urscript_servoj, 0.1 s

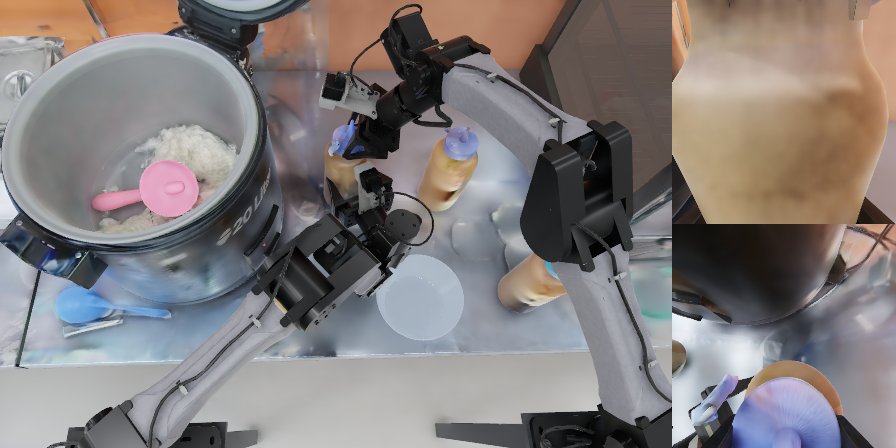R joints 25 152 134 -53 -32 -50, 483 17 214, 2 59 -80, 99 -15 -8, 57. L joints -49 174 101 67 -73 -6, 473 18 105, 92 40 -3, 40 -92 -2, 74. Camera 36 70 885, 40 -3 -92, -3 -100 2
servoj([0.4414, 2.6483, 2.3435, -0.9337, -0.5498, -0.8691]) # right
rq_move(97) # right
servoj([-0.8522, 3.0445, 1.7627, 1.1712, -1.2732, -0.1024]) # left
rq_move(51) # left

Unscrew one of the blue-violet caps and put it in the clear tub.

servoj([0.4358, 2.6156, 2.3691, -0.9372, -0.5919, -0.8716]) # right
rq_move(208) # right
servoj([-0.8456, 3.0413, 1.7584, 1.1674, -1.2644, -0.1160]) # left
rq_move(164) # left
